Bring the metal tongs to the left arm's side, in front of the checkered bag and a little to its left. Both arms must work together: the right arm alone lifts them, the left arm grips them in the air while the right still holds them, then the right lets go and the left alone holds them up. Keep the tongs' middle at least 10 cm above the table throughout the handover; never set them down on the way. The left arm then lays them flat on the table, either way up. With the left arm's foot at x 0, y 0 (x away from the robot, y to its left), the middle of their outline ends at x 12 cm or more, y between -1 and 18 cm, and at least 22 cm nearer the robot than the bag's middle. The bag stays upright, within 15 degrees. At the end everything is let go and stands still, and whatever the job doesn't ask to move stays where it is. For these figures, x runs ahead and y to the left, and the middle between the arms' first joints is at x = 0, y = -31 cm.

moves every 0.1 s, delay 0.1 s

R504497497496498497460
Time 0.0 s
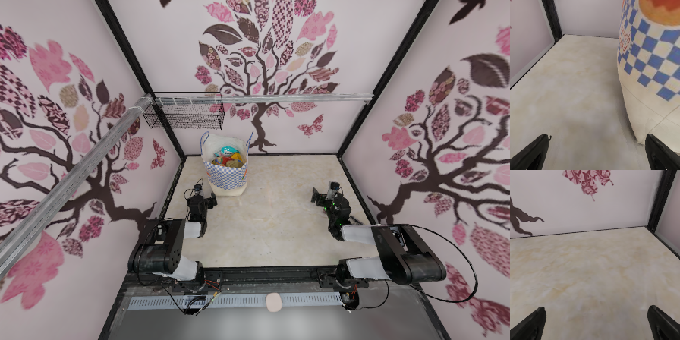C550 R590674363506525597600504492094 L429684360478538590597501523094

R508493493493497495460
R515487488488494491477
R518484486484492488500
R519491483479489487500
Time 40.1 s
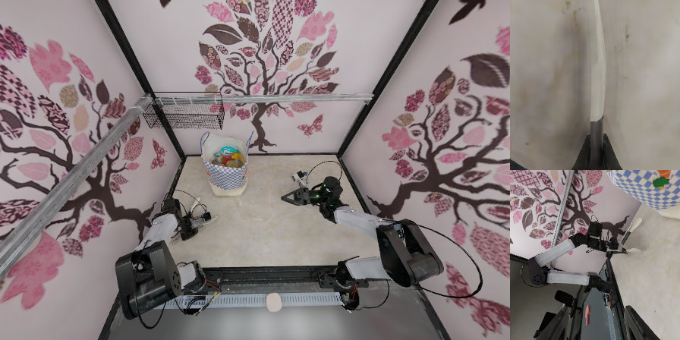C550 R528644331400503497501591540052 L427697315516597520547510413009

L509510483493501497492
L509509482493501497492
L510509481493501497492
L510509481492501497492
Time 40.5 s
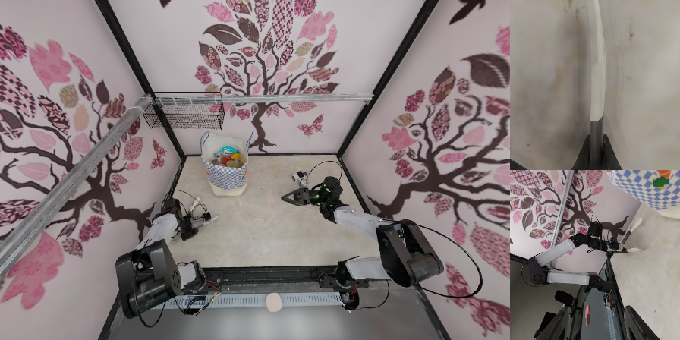C550 R528644331400503497501591540052 L427697315516597521547511413009

L510509481492501497492
L509509482493501496492
L509509482493501496492
L509509482493501496492
L510509481493501496492
L510509481492501496492
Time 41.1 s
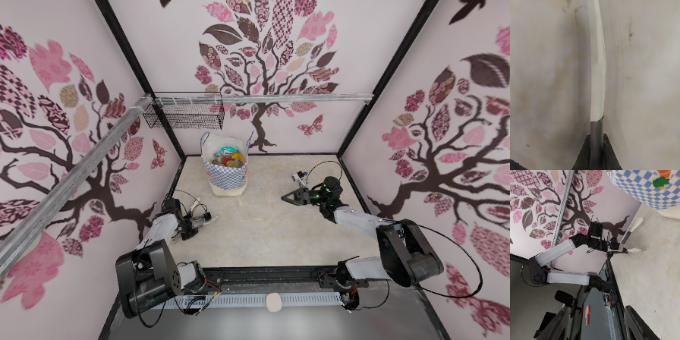C550 R528644331400503497501591540052 L427697315516597521547511412009

L510509481492501496492
L510508481492501496492
L510508482493500496492
L509508482493500496492
L509508482493500496492
L509508482493500496492
L510508482493501496492
L510508482493501496492
L510508482493501496492
L509508482493500496492
L509508482493500496492
L509507484493500497492
L508506485494500497492
L508506485494500497492
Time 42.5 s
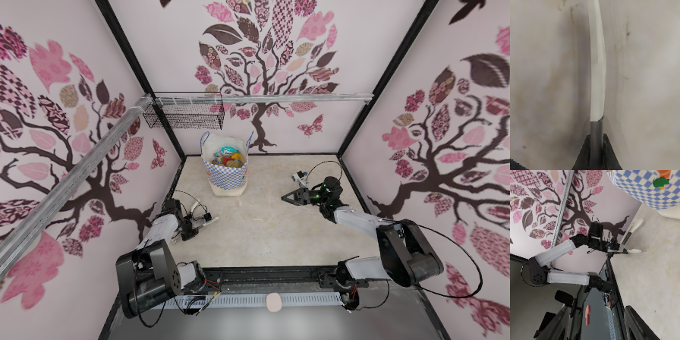C550 R528644331400503497501591540052 L427697315516597520547511412009

L508506485494500497540
L508506485494500497540
L508506485494500497531
L507506485494500497500
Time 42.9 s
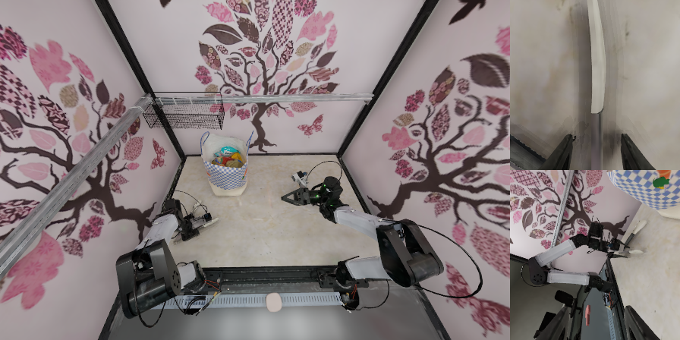C550 R528644331400503497501591540052 L427698315516597520547510412049

L508506485494500497500
L507505487494500497500
L506504488495500497500
L506504488495500497500
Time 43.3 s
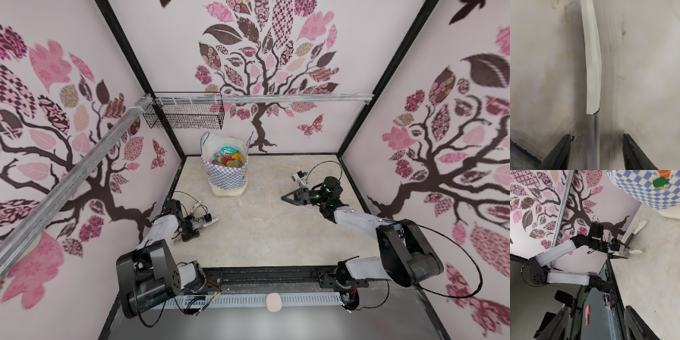C550 R528644331400503497501591540052 L427698314516597519547510412050

L506504488495500497500
L506504488495500497500
L503484486495500497500
L500464484495500498500
L495445487
L492436489
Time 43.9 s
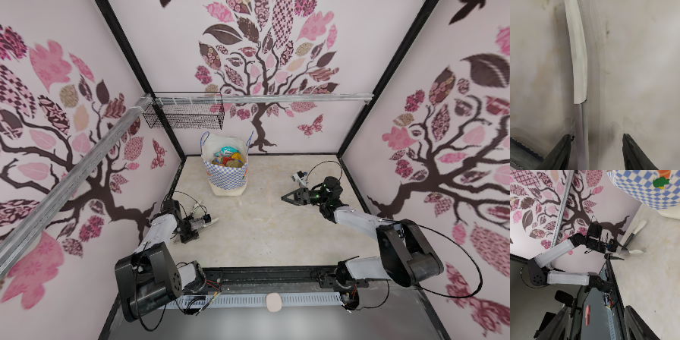C550 R528644331400503497501591540052 L427690312517597517547507412050

L497457486497501498500
L504480484495502497500
L507496485495502496500
L505498491497501498500
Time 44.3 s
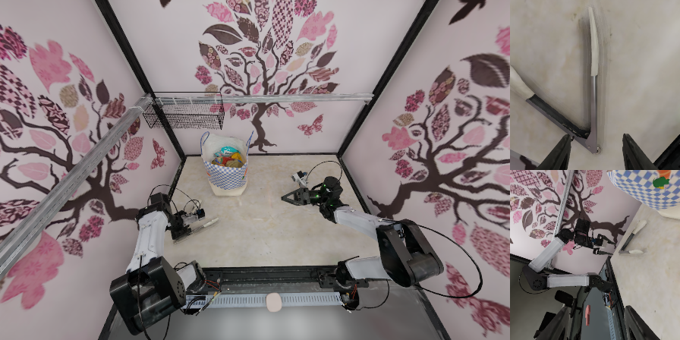C550 R528644331400503497501591540052 L425680310517597516547506412050

L503497496
L502497497
L502497498
L501497498
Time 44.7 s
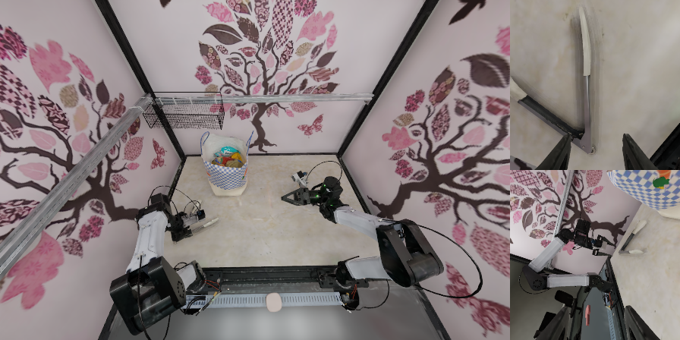C550 R528644331400503497501591540052 L426680309518597515547504412050

L501497499
L501497499
L501497499
L501497499
L501497499
L501497499
L501497500
L500498500
hold
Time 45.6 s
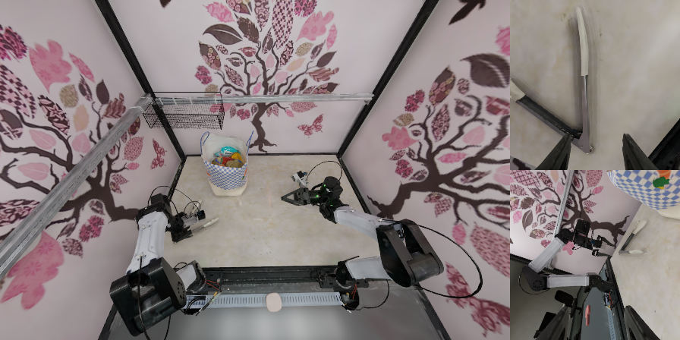C550 R528644331400503497501591540052 L426680308518597514547504412050

L500498501
L500498501
L500498501
L500498501
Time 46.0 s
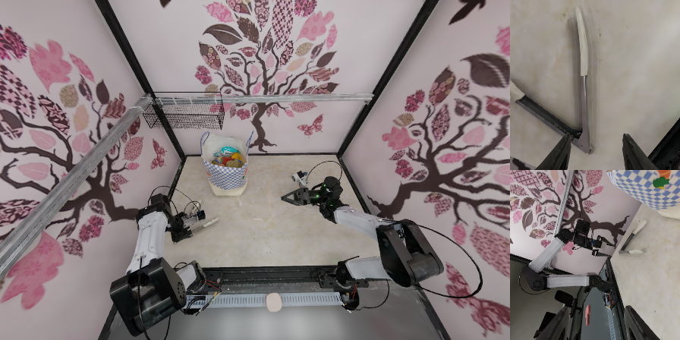C550 R528644331400503497501591540052 L426680308518597514547504412050

L500498502
L500498502
hold
L500499502
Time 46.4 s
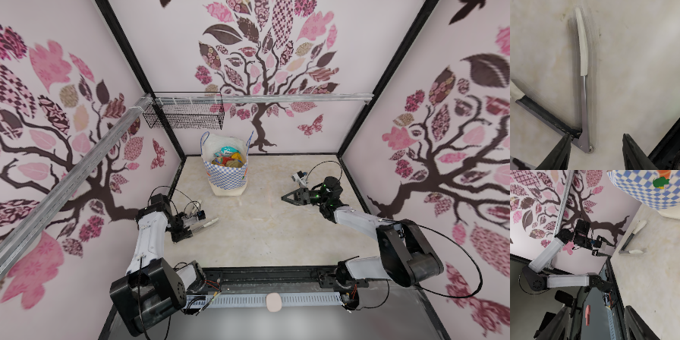C550 R528644331400503497501591540052 L426680308518597514547504412050

L500499502
L500499502
L499499502
L500499502
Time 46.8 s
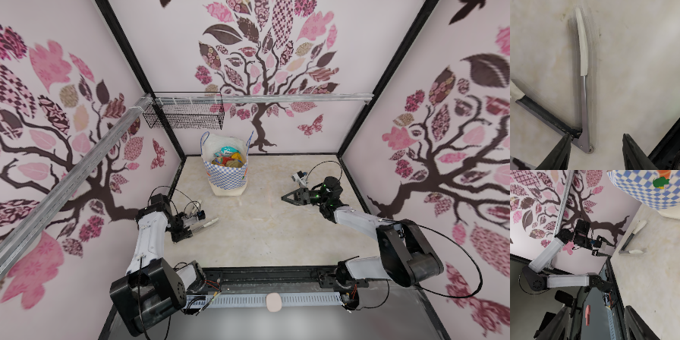C550 R528644331400503497501591540052 L426680308518597514547504412050

L500499502
done
